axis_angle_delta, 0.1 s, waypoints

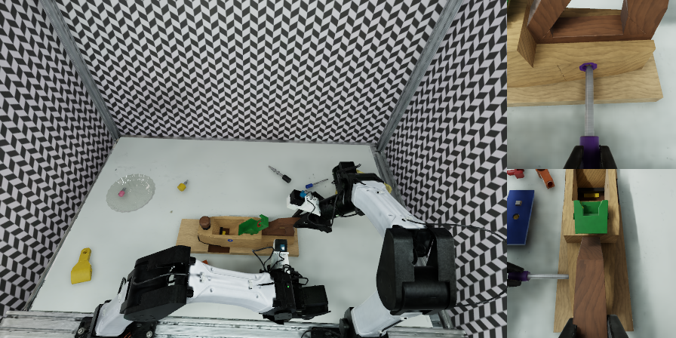R 280 -170 130, 1 71 -71, 100 -1 0, 22. L 172 -113 51, 73 0 -68, -2 -100 -2, 13. Camera -110 -51 817, 65 2 -76, 4 -100 1

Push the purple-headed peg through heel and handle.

right position: -0.1 0.0 -0.1; rotation: -0.23 0.58 -0.78 0.6; gripper: 0.0
left position: 0.3 0.0 0.0; rotation: -0.71 0.69 -0.16 1.3; gripper: 0.0
